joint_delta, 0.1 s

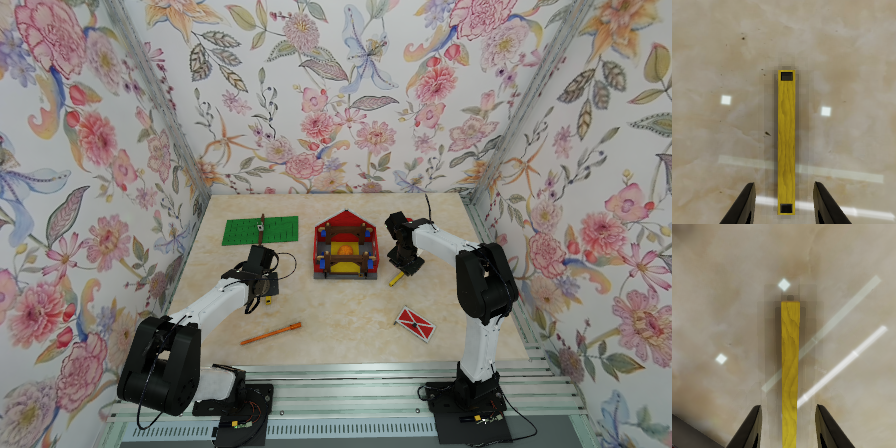R joints 20 115 83 -54 9 67, 373 -198 41, 13 -12 -98, -74 -67 -1, 34. L joints -15 78 42 -27 -10 -19, 303 259 64, 47 6 -88, 12 -99 0, 35. Camera -130 47 872, 65 -2 -76, -1 -100 1

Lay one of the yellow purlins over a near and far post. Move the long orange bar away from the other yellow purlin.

R498506489519505502499 L500500500500500500501
